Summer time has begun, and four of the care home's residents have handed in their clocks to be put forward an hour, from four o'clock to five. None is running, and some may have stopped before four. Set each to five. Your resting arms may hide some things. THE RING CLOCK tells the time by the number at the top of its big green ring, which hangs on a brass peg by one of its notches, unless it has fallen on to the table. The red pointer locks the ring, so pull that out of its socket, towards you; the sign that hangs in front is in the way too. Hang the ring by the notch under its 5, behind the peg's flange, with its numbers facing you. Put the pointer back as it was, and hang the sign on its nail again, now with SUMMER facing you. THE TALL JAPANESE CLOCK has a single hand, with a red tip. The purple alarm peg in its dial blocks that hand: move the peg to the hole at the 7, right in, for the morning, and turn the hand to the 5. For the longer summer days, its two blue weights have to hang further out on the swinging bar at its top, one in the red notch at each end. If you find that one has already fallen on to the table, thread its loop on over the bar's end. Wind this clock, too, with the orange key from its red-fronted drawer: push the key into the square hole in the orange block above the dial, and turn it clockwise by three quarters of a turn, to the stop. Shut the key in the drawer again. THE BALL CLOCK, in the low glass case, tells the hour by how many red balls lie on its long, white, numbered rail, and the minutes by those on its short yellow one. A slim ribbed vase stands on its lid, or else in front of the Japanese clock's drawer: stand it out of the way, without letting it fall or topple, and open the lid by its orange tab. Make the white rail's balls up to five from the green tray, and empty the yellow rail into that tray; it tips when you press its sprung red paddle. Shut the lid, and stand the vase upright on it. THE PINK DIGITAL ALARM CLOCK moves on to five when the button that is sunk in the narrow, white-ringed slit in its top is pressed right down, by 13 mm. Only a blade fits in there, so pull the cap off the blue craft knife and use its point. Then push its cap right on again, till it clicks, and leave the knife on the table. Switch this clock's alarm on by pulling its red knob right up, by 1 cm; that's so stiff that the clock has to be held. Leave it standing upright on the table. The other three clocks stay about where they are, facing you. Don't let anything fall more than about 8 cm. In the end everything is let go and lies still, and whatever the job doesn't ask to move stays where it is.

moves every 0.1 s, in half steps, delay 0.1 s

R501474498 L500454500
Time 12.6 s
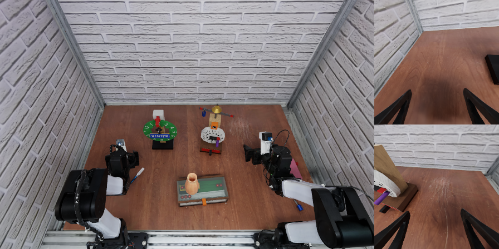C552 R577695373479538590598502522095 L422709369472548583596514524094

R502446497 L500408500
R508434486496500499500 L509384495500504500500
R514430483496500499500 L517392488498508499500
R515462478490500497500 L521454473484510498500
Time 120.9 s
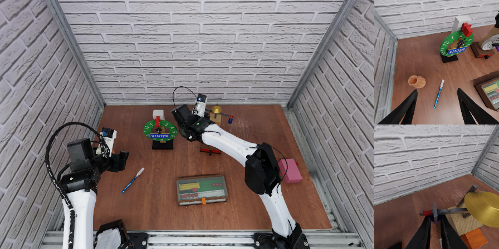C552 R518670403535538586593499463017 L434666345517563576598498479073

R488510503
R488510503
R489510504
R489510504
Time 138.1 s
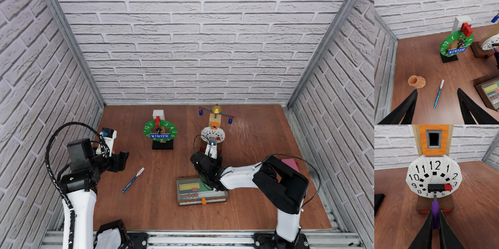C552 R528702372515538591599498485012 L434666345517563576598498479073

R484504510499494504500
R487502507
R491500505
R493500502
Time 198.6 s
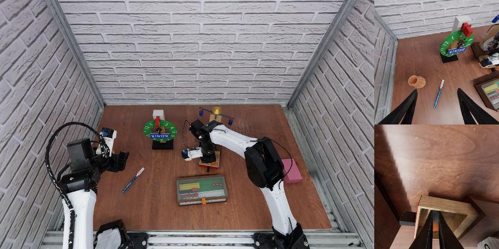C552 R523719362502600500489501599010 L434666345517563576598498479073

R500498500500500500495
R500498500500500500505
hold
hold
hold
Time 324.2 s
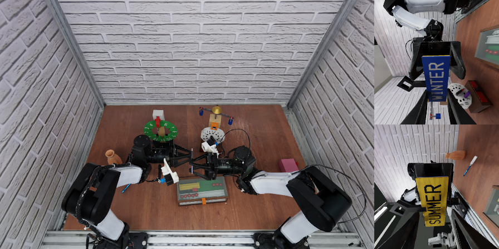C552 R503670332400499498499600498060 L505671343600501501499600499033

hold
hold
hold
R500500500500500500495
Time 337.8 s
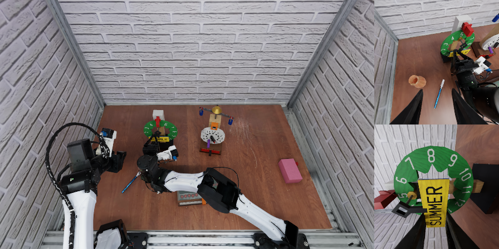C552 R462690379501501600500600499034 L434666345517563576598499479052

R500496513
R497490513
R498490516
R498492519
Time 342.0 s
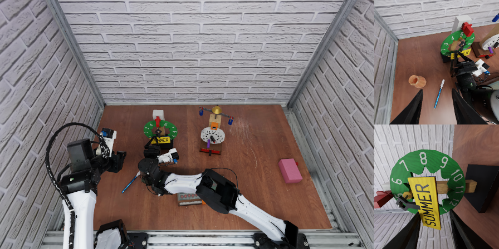C552 R463692377501500600499600500053 L434666345517563576598499479052

R497486478
R496488479
R500480490
R509474505
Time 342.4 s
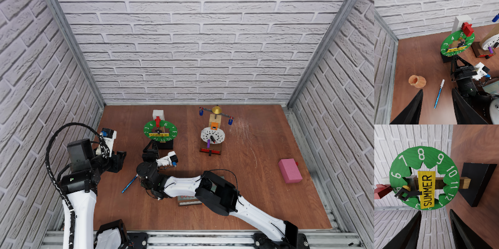C552 R461694372499502600503600498053 L434666345517563576598499479052

R511474511503504505500
R508484509
R505498509
R505504509
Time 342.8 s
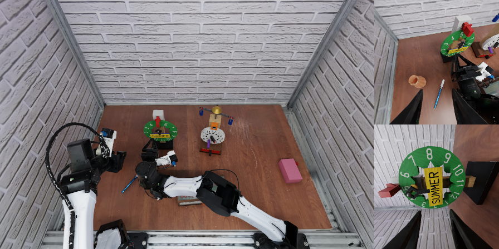C552 R461690372500500600500600500053 L434666345517563576598499479052

R503504505
R500506503
R498506499
R498508499
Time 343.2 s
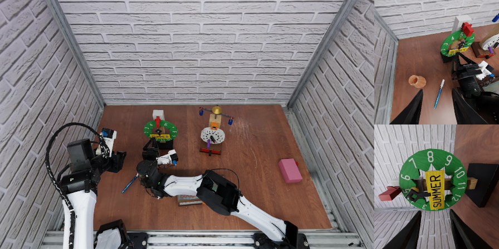C552 R462690373501500600500600500053 L434666345517563576598499479052

R498508499
R497508498
R498510499
R498508499
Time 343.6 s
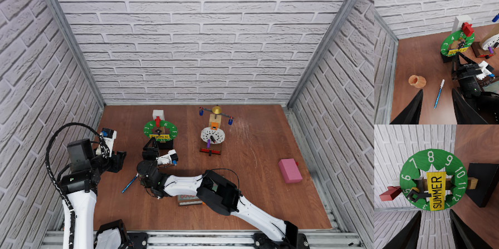C552 R462689373501500600499600500053 L434666345517563576598499479052

R498508499
R498508499
R498508499
R498508499
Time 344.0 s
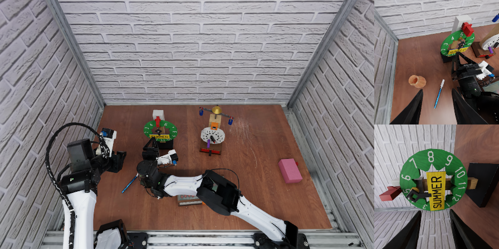C552 R462689373501500600499600500053 L434666345517563576598499479052

R498508499
R498508499
R499508502
R500508500
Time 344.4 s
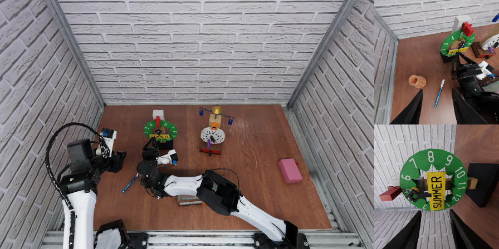C552 R462689373501500600499600500053 L434666345517563576598499479052

R500508500
R498508499
R498506499
R499506502
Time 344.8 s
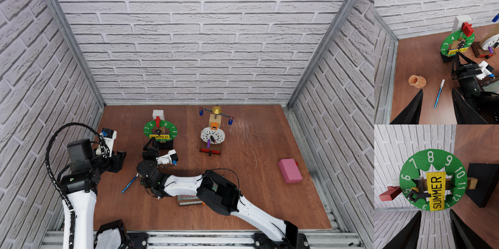C552 R462690373501500600499600500053 L434666345517563576598499479052

R499506502
hold
hold
R498496499
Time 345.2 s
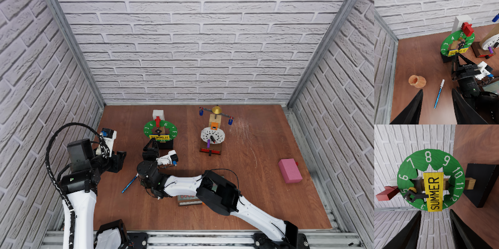C552 R462691373501500600500600500053 L434666345517563576598499479052

R500496500
R500496500
R500496500
R500494500
R500496500
R500496500
R500496500
R500496500
R502496478
R505496455498500499500
R525496456494496495500
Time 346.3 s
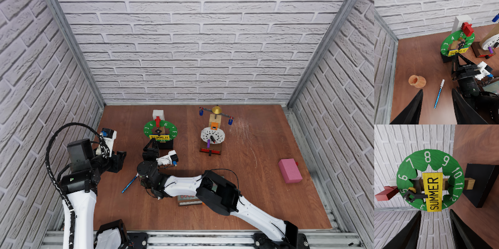C552 R463694372500501600503600499053 L434666345517563576598499479052

R541480458491492495500
R562452473490486497505
R574440487487482500505
R576450494486480499500
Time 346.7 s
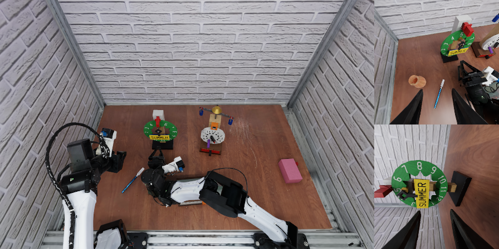C552 R471696365494509599514599492057 L434666345517563576598499479052

R580468499484480495500
R581484498482478491500
R577490492481476488500
R576486491480474490507
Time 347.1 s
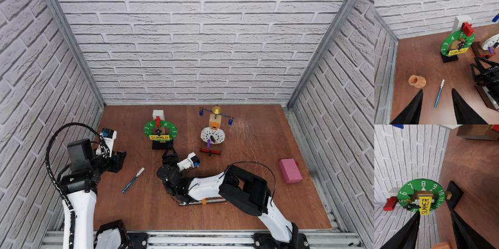C552 R486695364487520597524596484057 L434666345517563576598499479052

R576482491480474490507
R576482491481476488500
R576486488481474485500
R576492488481474482500
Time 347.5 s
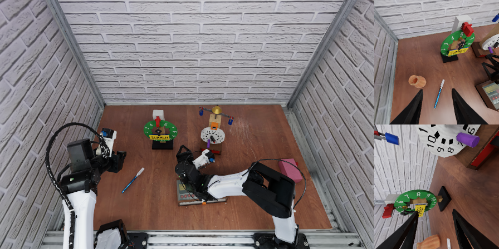C552 R500694363478531593532592477064 L434666345517563576598499479052

R575496485479472481500
R578498485480472480507
R579500483480472480507
R576502481480472480500
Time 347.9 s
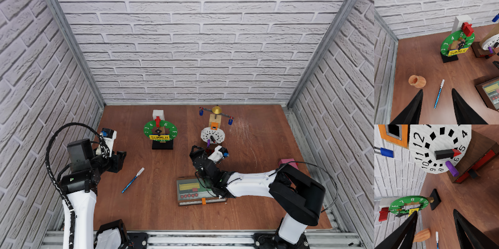C552 R514695362473543586543585471070 L434666345517563576598499479052

R577502479479470478500
R579504478480470477500
R580506476480470477500
R578510475479468475507
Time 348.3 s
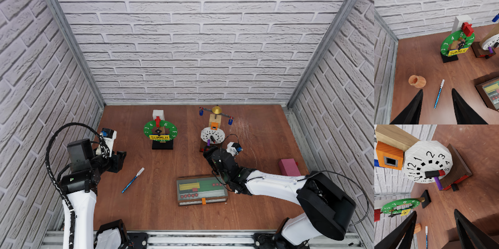C552 R528694361469554578555577468070 L434666345517563576598499479052

R579512473477468477507
R579512471477468477500
R579514468477466477500
R577514467476464476500
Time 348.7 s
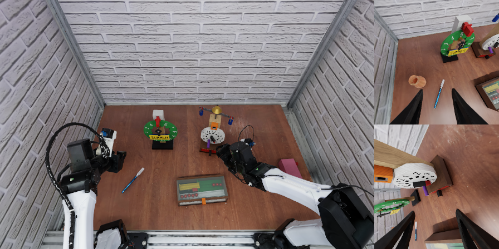C552 R543695360468566568566567466076 L434666345517563576598499479052

R576512468477466477500
R575504470479464478500
R571492474482464481500
R570486479485464480500
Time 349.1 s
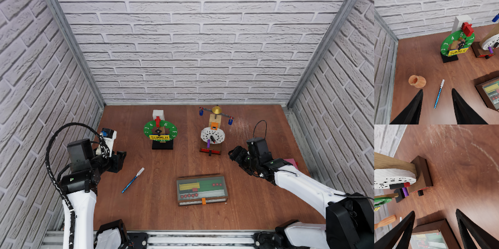C552 R558700357469579553577554465076 L434666345517563576598499479052

R571488477485464480505
R573492476484464482505
R574496474482464481500
R574502474479464481500
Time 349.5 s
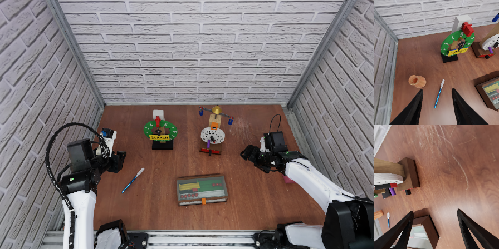C552 R572699356472586543585543470081 L434666345517563576598499479052

R575502473478464480500
R574502474479464481500
R577500474480464480500
R578500472479464481500
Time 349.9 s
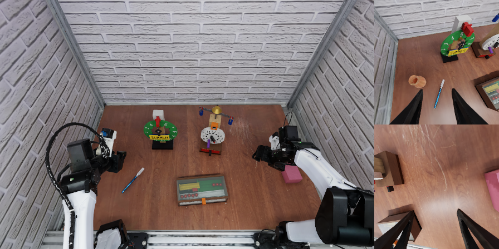C552 R586700354477593530593531478081 L434666345517563576598499479052

R577500474479466481500
R581500475479468478500
R585502473477468477500
R588502472477470477500
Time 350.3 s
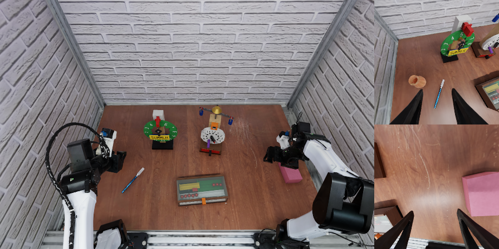C552 R599701352482597518597520488081 L434666345517563576598499479052

R591500472477470477500
R585500473477470477500
R577498474479472478500
R560498476481476482500
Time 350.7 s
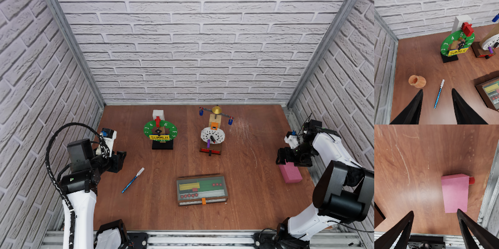C552 R613702351491599507600509499081 L434666345517563576598499479052

R549500477484480485500
R542502479486484489500
R536502483487488490500
R527508485491492493500
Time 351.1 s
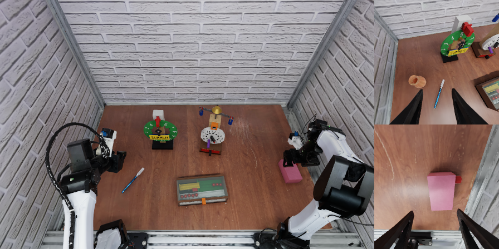C552 R620703349496600501600503506081 L434666345517563576598499479052

R514510488494494495500
R507512491494498498500
R505516491
R506522489
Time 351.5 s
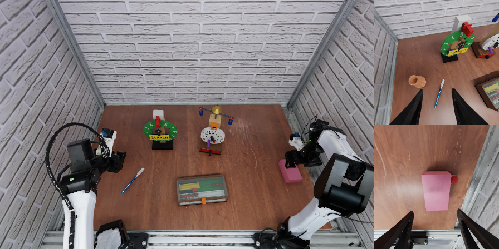C552 R621704349498600500600502509081 L434666345517563576598499479052

R504524488
R504518488
R503510490
R503506490
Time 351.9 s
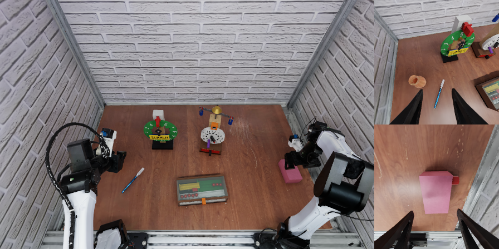C552 R621706349498600499600502509081 L434666345517563576598499479052

R503504490
R501504488
R501504488
R501504488
R500504490
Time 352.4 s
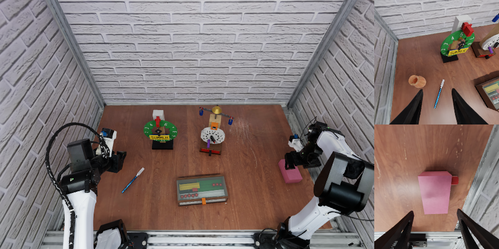C552 R622707348499600499600502509081 L434666345517563576598499479052

R501502493
R498502496
R498500496
R497500498
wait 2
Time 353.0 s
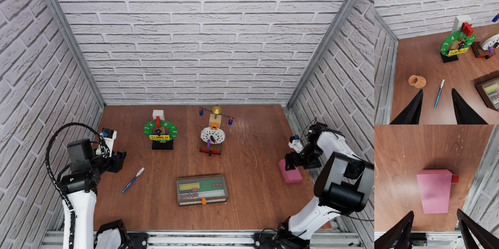C552 R622707348499600498600502508081 L434666345517563576598499479052

hold
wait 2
R500518500
R501534498
R502532501
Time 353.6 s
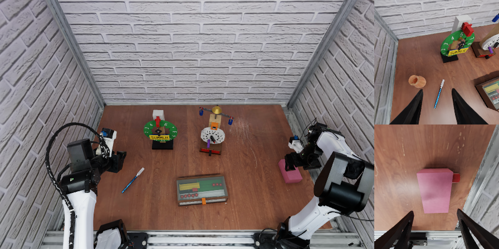C552 R621709346498600496600503508081 L434666345517563576598499479052

R505530509
R508524516508500496500
R509526515508500496500
R507526513508500496500
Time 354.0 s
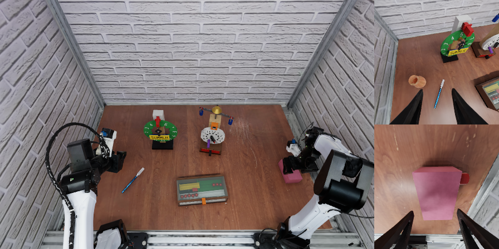C552 R621714345497600495600503508081 L434666345517563576598499479052

R508520516508500496500
R508518516508500496500
R508516516507500498500
R507518513507500498500
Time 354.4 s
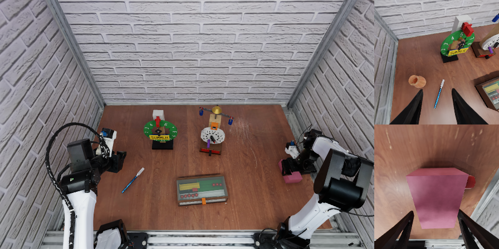C552 R621717346498600496600503508081 L434666345517563576598499479052

R506514512
R504512511
R506508512
R506506512
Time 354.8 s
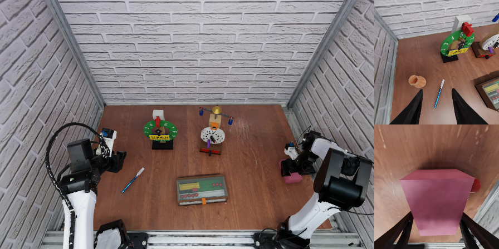C552 R621719346498600496600502508081 L434666345517563576598499479052

R504504511
R504502511
R505500509
R505500509503500500460
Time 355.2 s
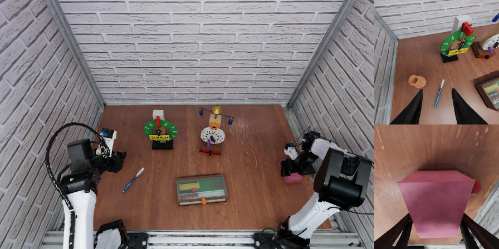C552 R622720346498600497600502508081 L434666345517563576598499479052

R504500508503500500460
R502500507503500500460
R501500506503500500460
R501500506503500500460
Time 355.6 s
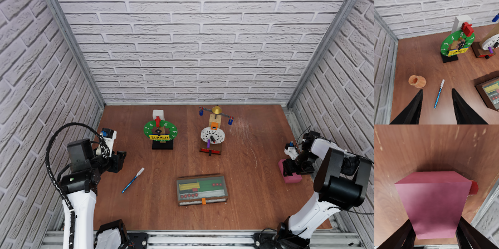C552 R622720346499600497600501508062 L434666345517563576598499479052

R501500506503500500460
R501500506
R502500504
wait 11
R499476502 L530498501495512496500
R498454503 L561498500489526494500
R498450503 L564496500489526494500
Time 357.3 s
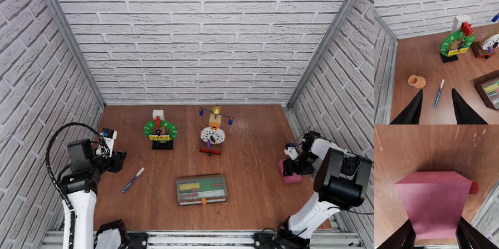C552 R622720346499600497600501508062 L437666345520564574597499475052

R486440504507494501490 L574490497489530491495
R474436500511486499490 L578494495487532490495
R472440496510486500490 L568492495489528491500
R457446497516480500490 L572490493489530491500
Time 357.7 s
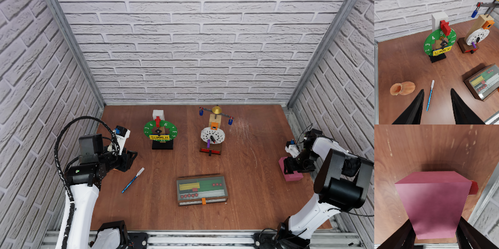C552 R622715348499600502599500511062 L449666346535567566591493459048

R439458493520472500490 L577490492486532492500
R441466491517474501490 L569492493488528493500
R440462501523470500490 L573492494486530492495
R443458511530468498490 L577492492485532490495
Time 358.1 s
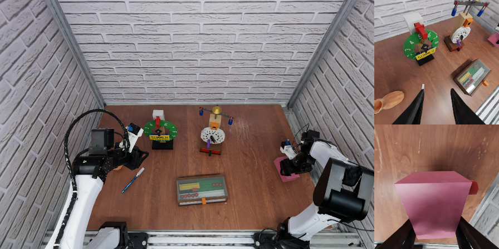C552 R614713346498600508597501523062 L459666346546569556583488446046

R452462513527472498490 L567492492487528490500
R444462512528470499490 L572492493486530489500
R444462517533468500490 L579492491486534489500
R450464514530472498490 L570488492487530490500
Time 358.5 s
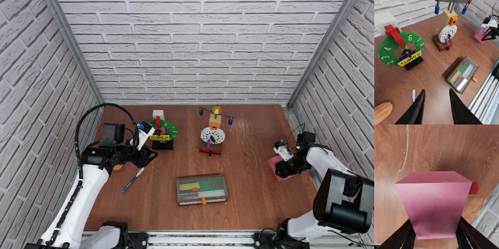C552 R607711346496598518593497536062 L471666346557570543573481434043

R442460515531468499490 L574490490487532490495
R440458521536466500490 L578490488486536492495
R448462520531472499490 L570490489488532493500
R444460519533470500490 L574492490486534492500
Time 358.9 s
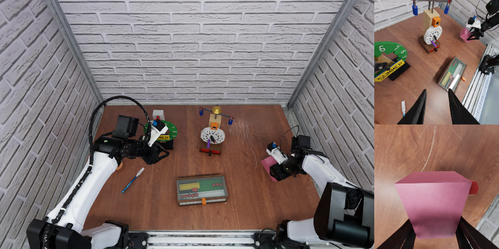C552 R599710345492596528586493550062 L483665346566569529560474425039

R441460523536468500490 L577492487486536492500
R448462520534472502490 L568490488489532491500
R440458521536468503490 L567496486489532491500
R435454525542464502490 L565500485488530493500
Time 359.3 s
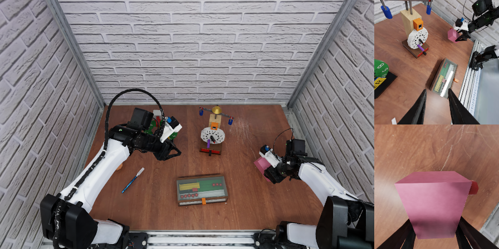C552 R593709345488593536579487560062 L493665346572568515548468418039

R422450528546458503490 L570510489489526494500
R416448526549456503490 L570524489492518497500
R418444530550456504490 L546520490495510496500
R417444531550456504490 L525510497497504498500
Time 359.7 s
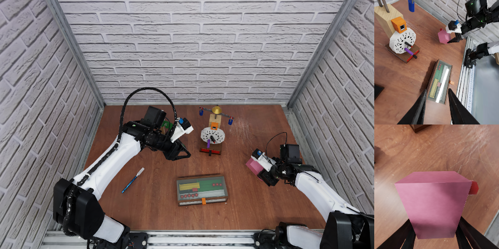C552 R582707345479587545565478572062 L503667345574567505537465414039

R416440533552456505490 L508508499
R414438534552456505490 L504510498
R414436532553454506490 L504512498494502501500
R413432533555454508490 L504512495494502501500
